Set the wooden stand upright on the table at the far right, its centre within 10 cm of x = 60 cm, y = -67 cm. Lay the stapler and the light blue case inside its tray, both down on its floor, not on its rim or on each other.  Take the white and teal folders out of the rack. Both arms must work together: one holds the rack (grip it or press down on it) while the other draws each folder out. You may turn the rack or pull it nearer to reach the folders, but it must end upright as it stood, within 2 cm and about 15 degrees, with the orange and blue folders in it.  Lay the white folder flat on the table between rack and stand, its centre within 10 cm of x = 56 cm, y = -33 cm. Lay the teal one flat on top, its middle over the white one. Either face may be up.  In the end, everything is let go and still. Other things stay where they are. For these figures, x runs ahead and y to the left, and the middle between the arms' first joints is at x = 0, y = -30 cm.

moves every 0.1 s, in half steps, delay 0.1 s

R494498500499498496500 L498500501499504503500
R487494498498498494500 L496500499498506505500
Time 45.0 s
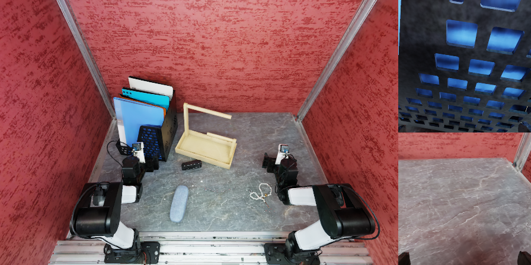C551 R595699380516532593599493486094 L439699381506535594599490497094

R471484495497496484500 L487496500496516512489
R454472495496492476500 L481490500496524520489
R437454496496488465495 L477478501496534527483
R432440500496490459495 L482466502498542530488
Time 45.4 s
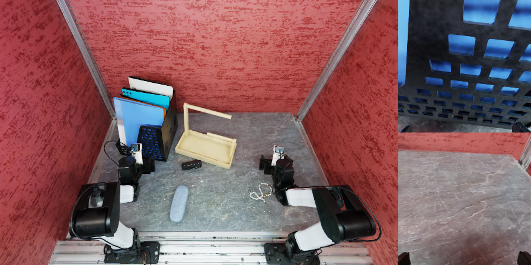C551 R588699378513536593598484492092 L435702380509540591600496492078

R453446504499494466500 L494468502498536526494
R454448503498496465500 L498472494496540525487
R454452501495496461500 L498478488494542525487
R453452504496496465500 L490476491495536523493
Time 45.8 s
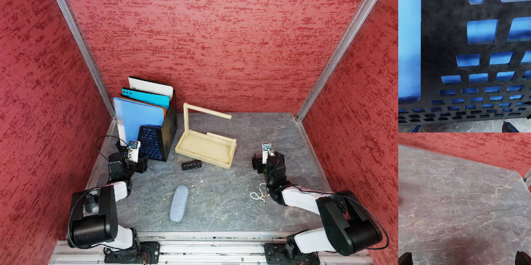C551 R578694378513536592594467500089 L432699379518545588597507476060

R445440506499494466493 L490470491498538524487
R448438507498496465493 L494470489496540525487
R448440507497494467500 L492472488497538522493
R443438511499494466495 L490470491495538523488
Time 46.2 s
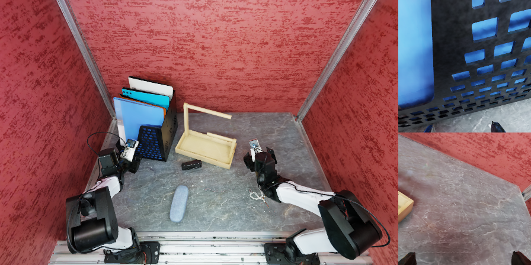C551 R567687380512536593588453507083 L427696379525550583591517463047

R443444511496494463495 L490474489495540523489
R443450511496494463500 L490476491495538521494
R440454516496494463500 L489484491492538520491
R441456518495494461500 L490496491488538519491
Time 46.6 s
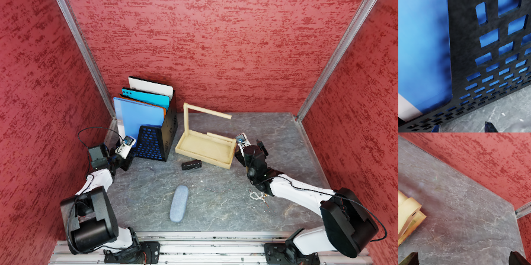C551 R557679382512535593580442512079 L424691379529554579583526451034

R441456520496494463500 L490498491488538519495
R438452522496492463492 L487496494488538519500
R436452524495492461492 L487498494488538519500
R439456525496492463500 L488498496487536517500
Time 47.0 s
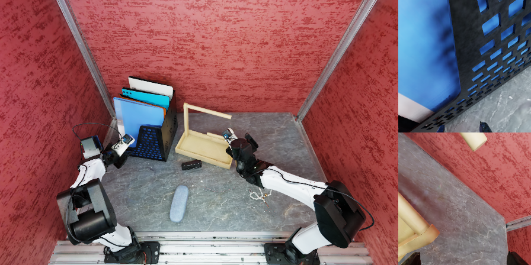C551 R545673386512535593567428518071 L419690380534563570569533436028

R438460530495492461500 L487500494487536517500
R437464532496490459500 L485502494486536520500
R443466530498490463500 L484502495485532518500
R439466532497490461500 L480506496484532520500
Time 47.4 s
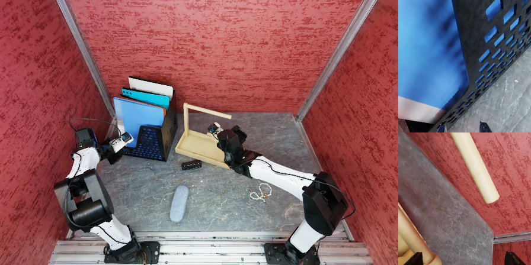C551 R534668392512534593553418523071 L416690382537570561554537425028

R436466535496488459500 L476508498482534521500
R443468532498490465500 L477510495483530519500
R442476535498488463500 L475512496482530521500
R445480536497490461500 L477512493479530520500
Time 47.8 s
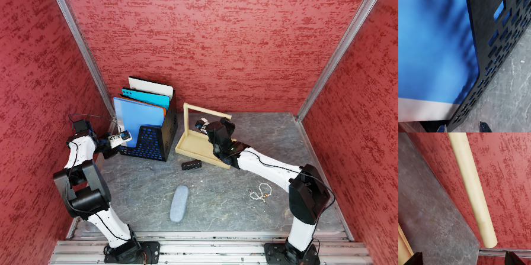C551 R525664398511534593537411528071 L411690385536578552538538416028

R447480535498490465500 L477510495481528519500
R453484529497490467500 L480512496481528517500
R464488523498492469500 L484514491480526515500
R467486522499492473500 L485512494482526515500
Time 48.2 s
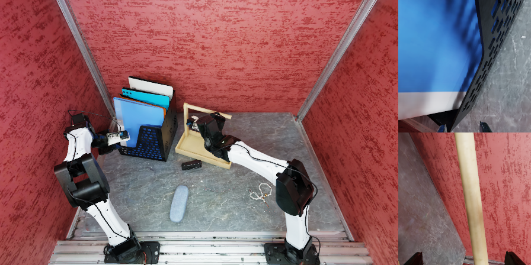C551 R518663403511534594523408530071 L407691387533584544525537411028

R472488518499494477500 L490512491483522512500
R477490512499496484500 L492512490482520510500
R479490507500496487500 L497510491484518508500
R482492504501498489500 L498510494484518508500
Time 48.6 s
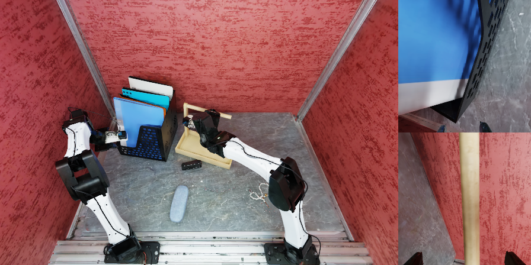C551 R514662407511534594513406532071 L402692388529588537514534407028

R484492503501498491500 L500510494486518507500
R484490503502498493500 L504508492487516505500
R488490502 L506508492486514503500
R490490501 L506508492486514503500
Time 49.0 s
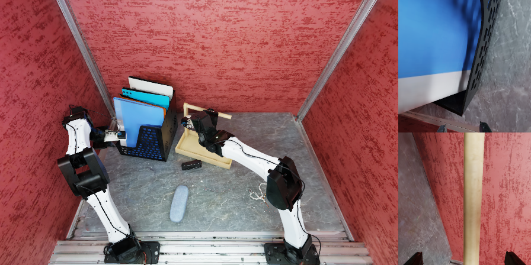C551 R513663408511534593509406533071 L400692390525591533506532405028

R491490499 L507508491489510499500
R491490499 L511508490491508499500
R493492498 L514506487490506497500
R496494499 L513506489492504496500
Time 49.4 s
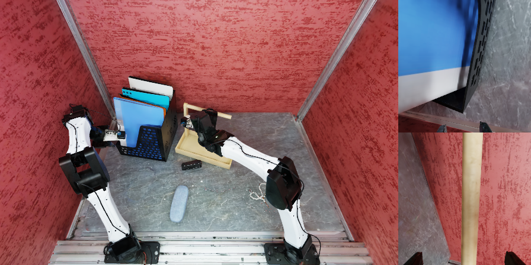C551 R512662408511533594508406532071 L399693390524592530502531405028

L515506488492504494500
L514504491494504494500
L513504494494502496500
L509502497
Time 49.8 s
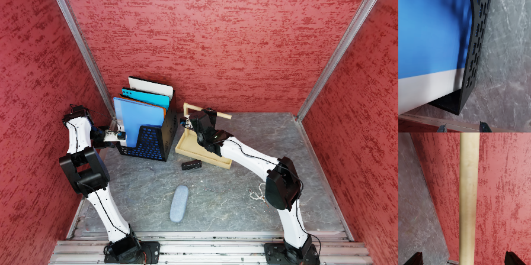C551 R512661408511533594508406532071 L400693389525593528501528404028

L508500497
hold
hold
hold
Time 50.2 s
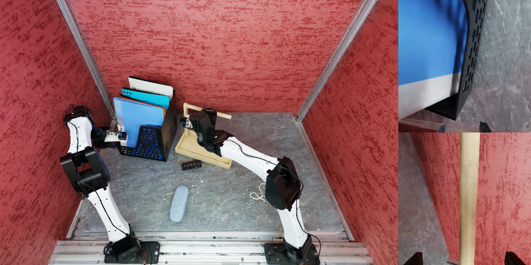C551 R512661408511533594508406532071 L401693389526593526500527404028

hold
R500500506
R500500513
R502504531
R505508540500502500500
R505512539
R511514538
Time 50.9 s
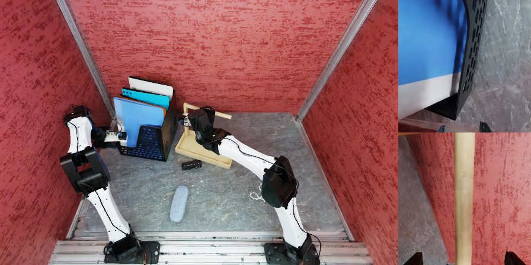C551 R511662412512531594509405531071 L401693389526593526500527404028

R511512532
R508508529
R507508525
R506508523
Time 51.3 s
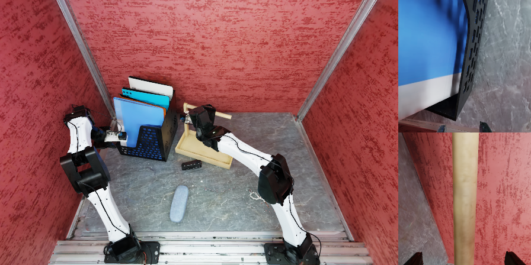C551 R512663416513532594509405531071 L401693389526593526500527404028

R505508521
R506508523
R505506520
R505506515
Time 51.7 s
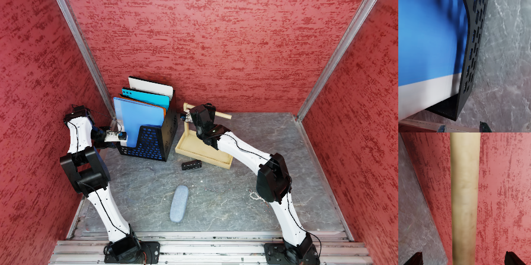C551 R512664418513532594509405531071 L401693389526593526500527404028

R504506511
R503506509498498501484
R505506509498498501484
R505504509498498501492
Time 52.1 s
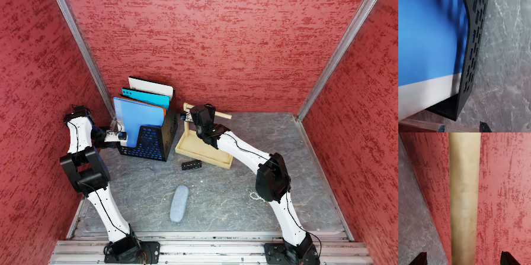C551 R512664419513532594508405531060 L401693389526593526500527404028

R504504507
R507504508
R504504507
R503504503498500501485
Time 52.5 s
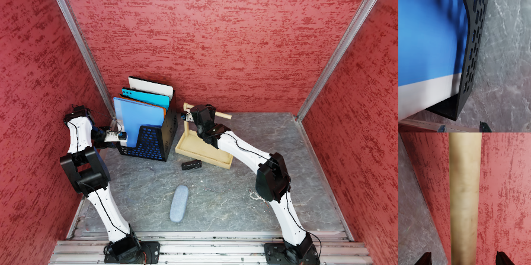C551 R513664420512532594509405532056 L401693389526593526500527404028

R498502501498500501485
R497502499498500501491
hold
hold
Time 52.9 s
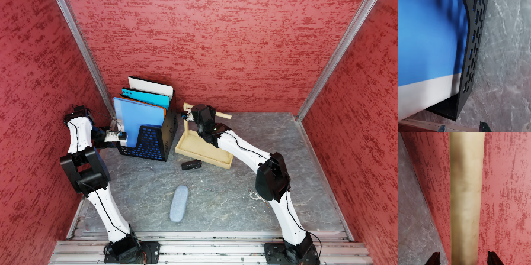C551 R513665420512533593508406533041 L401693389526593526500527404028

hold
R500498500501500502460
R500498500501500502460
R500496500503500501483
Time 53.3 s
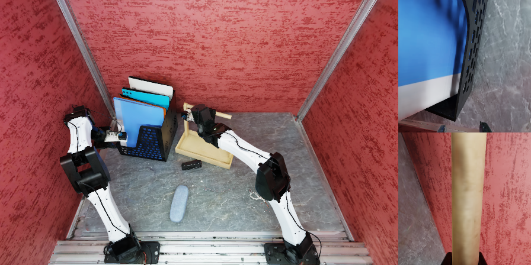C551 R512665420512533594509406532018 L401694389526593526500527404028

R499500498499500498483
R502500499501500497483
hold
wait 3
R502492499
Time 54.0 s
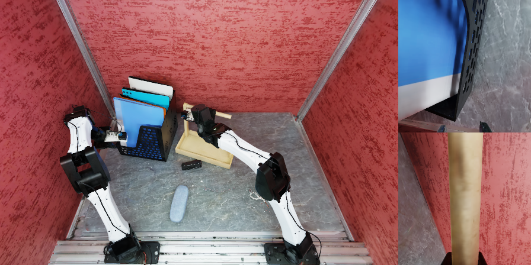C551 R512665420512533594510406532018 L401694389526593526500527404028

R502484499
R502464499
R502442499
R516424505
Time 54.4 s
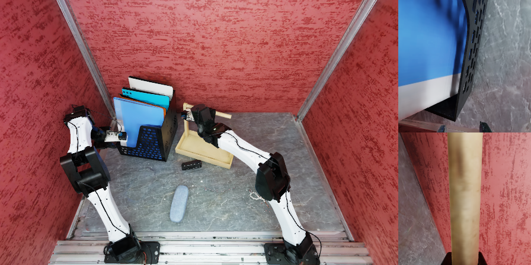C551 R512664420512534593508406534018 L401694389526593526500527404028

R529412511503498501490
R556420521504496505490
R576432531507496508490
R582440529509494507490
